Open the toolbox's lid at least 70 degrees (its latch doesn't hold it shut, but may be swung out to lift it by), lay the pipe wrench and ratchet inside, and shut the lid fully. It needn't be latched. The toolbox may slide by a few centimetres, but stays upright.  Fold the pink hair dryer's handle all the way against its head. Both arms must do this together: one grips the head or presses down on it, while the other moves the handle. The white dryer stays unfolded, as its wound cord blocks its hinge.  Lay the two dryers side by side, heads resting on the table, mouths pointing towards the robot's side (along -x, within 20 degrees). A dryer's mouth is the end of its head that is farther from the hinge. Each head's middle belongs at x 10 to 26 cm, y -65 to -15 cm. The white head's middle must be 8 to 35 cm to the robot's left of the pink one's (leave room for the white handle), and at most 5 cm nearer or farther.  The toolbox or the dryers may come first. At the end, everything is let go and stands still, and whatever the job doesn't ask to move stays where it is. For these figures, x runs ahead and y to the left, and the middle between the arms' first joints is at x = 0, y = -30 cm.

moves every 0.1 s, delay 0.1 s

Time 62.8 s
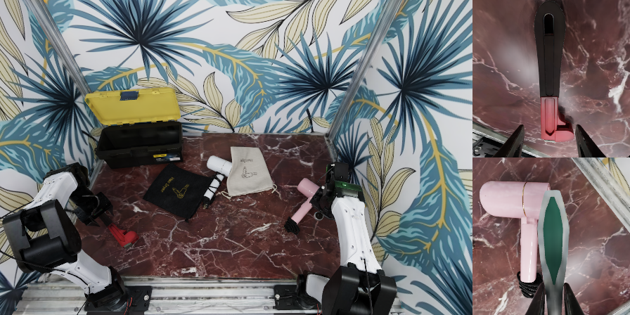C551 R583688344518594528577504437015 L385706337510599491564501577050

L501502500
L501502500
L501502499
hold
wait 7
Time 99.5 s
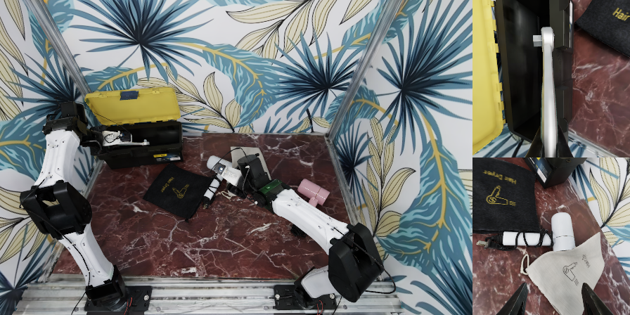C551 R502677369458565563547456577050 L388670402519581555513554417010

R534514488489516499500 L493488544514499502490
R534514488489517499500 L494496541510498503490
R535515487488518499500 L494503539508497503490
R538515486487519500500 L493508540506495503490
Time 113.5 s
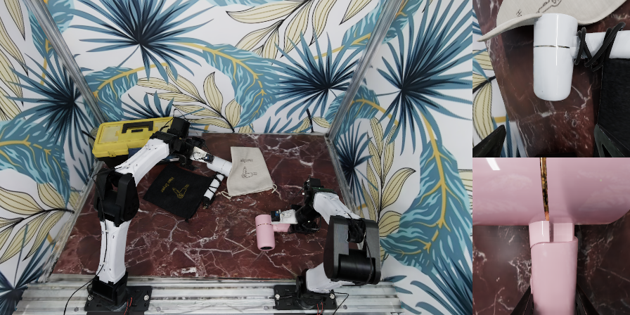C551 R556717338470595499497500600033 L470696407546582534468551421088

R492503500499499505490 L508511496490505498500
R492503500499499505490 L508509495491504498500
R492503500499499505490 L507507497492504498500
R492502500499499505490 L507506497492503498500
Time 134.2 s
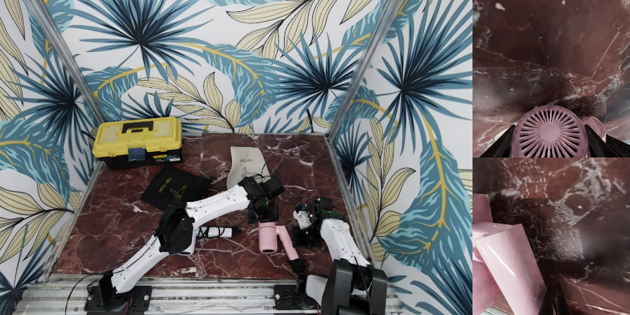C551 R557717321471595508596529505000 L536714342531595498595469499066

R474501490500504505500 L503500505
R476501494500504505500 L503500505
R482500498499504505500 L503500505
R486500500499502506500 L503500505
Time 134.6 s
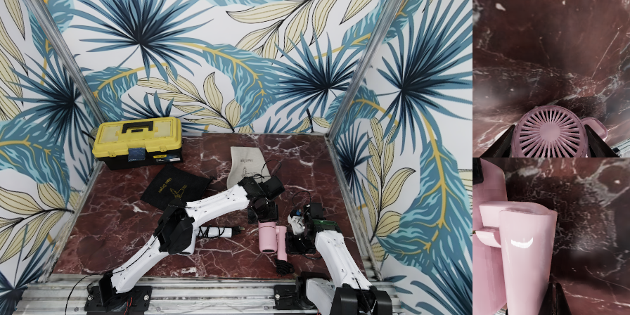C551 R553717318473596511596527502000 L536714342531595498595469499066

R486499501499500507500 L504500504
R486499501500499507500 L504500504
R497499503500498507500 L504500505
R507499504500498507500 L504499504
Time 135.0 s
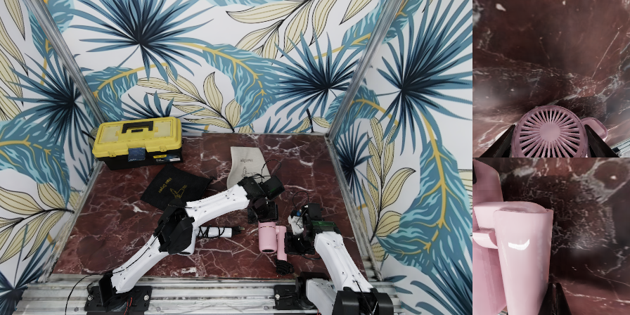C551 R553717318473596510596527499000 L536714342531595498595469499066

R517498506500497507500 L504499504500498498507
R524497509502495504500 L502500503
R524481513504493503500 L501500502500500500525
R523468516505492502500 L500500502500500500524
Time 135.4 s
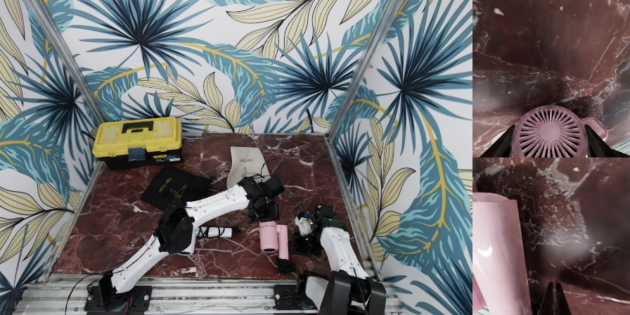C551 R561718318469595508595532494000 L537714343533594499594467501075

R514470513505492502500 L499500502500500501515
R511468508503493502514 L498501501
R508467503500494503505 L497501500
R508468504500495503500 L498499500
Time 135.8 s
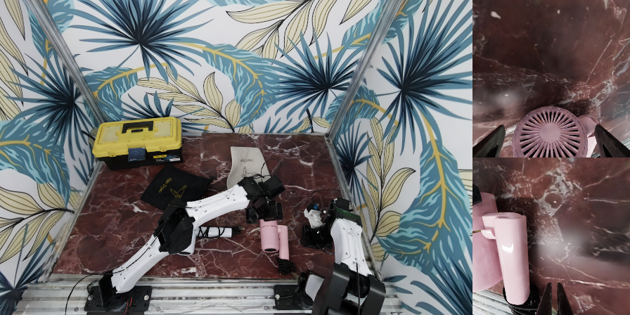C551 R566708321469595510595531499007 L537715343534594500594466502089

R512465511500496502505 L493475503500501498500
R514464513499496503511 L488451506500501495500
R515468516499497502522 L485438508500501494500
R514473517500497502516 L485425507501502492500
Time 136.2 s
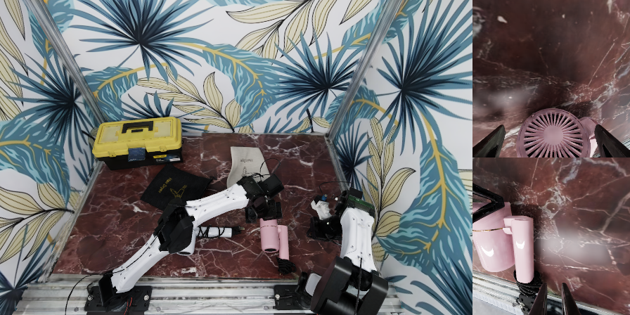C551 R572696326469594511595531499019 L535713345534594499594466504089

R510480514499497502509 L487418504502503491500
R507487510499497502500 L490432498502504493500
R509486513500498502517 L481441497501505495500
R511485514500498501516 L472448498500505497500
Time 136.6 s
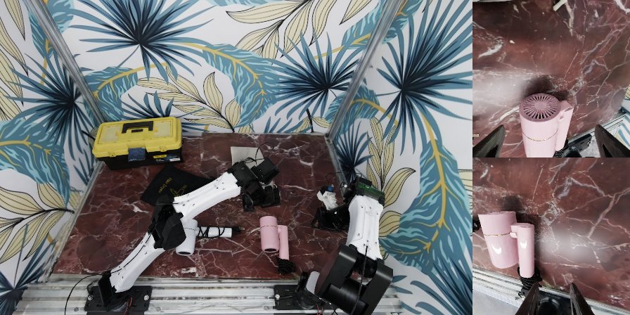C551 R574691329468594509595532500035 L534696349542591502591458504089

R514482519501498501509 L465447501499504497500
R510487515 L470453500500504498500
R510488513500498501517 L467458499500504498500
R510487513500498502516 L463462498500505499500
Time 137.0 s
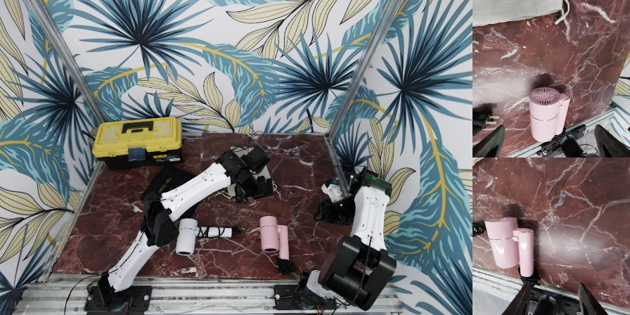C551 R578687333468594510595532501051 L526687353543590501590457506089

R513484517500499501509 L459462499500506499500
R511487515 L464463499501505499500
R506493509 L467466500501505499500
R502497504 L471471495501506500500
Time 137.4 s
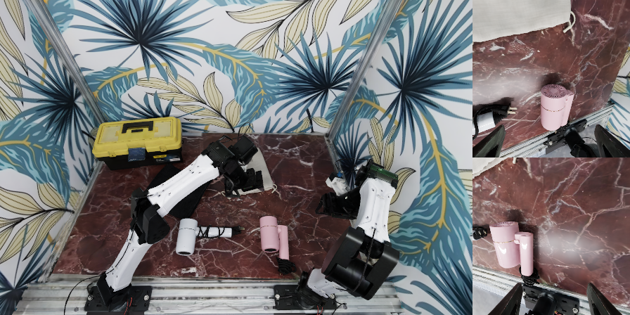C551 R581682337468594510595532501060 L517681356544590502590456506089

R502499503 L473474493500506500500
R503500505 L476474492500506499500
R503500506 L478474492500505499500
R503500506 L480475492500505499500
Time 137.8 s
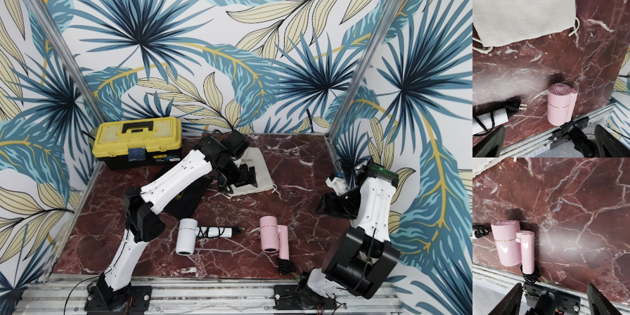C551 R581682337468594509595533500060 L512678358543590501590457505089

R503499506 L483477491500505499500
R503499506 L484476491501505499500
R503500506 L485474491502504498500
R503500506 L485472492502504498500
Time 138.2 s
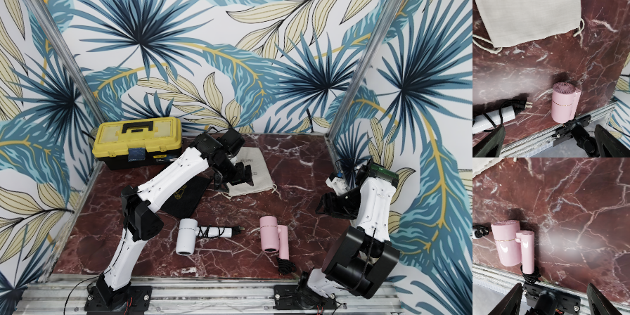C551 R580682337467594509595533500060 L509678358542591499591458505089

R504499506 L486473491502504498500
R504499506 L488476491501504498500
R503499506 L491477490501504498500
R503500506 L493477490502504497500
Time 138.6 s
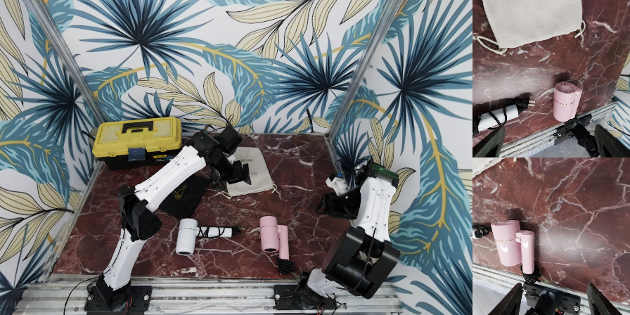C551 R580682337467594509595533500060 L507677359542591499591458505089

R503500506 L493477490502504497500
R503500506 L494477490502504497500
R503500506 L494478491502504497500
R503500506 L494479491502504498500
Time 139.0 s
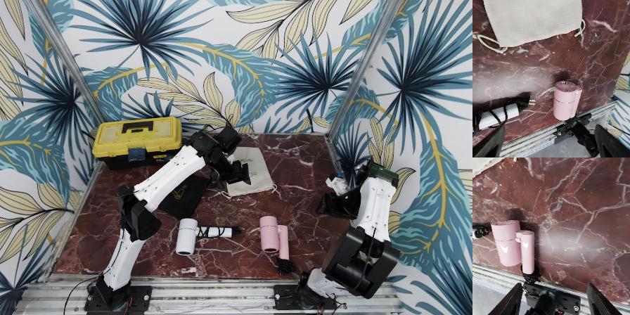C551 R581682337467594509595533500060 L507677358542591499591458505089

R503500506 L494479491502504498500
R502499504 L494479491502504498500
R501499503 L494479491502504498500
R501499502 L494479491502504498500
